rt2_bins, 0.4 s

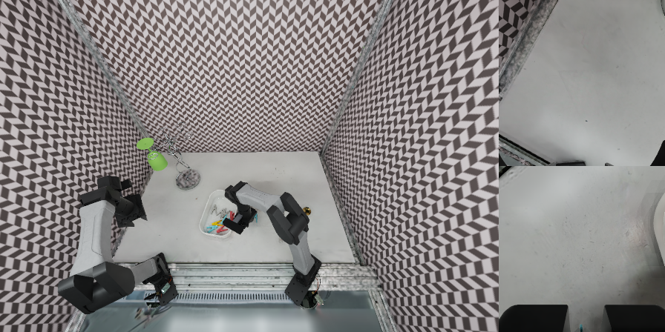R 242 -86 39, -23 -8 -97, 52 83 -20, 2. L 175 388 177, 26 15 -96, 50 -87 0, 49. Camera -113 -88 881, 64 2 -77, 0 -100 -2

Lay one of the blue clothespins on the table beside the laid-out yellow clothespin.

0 126 125 114 129 137 146 255 128 128 128 128 128 128 88
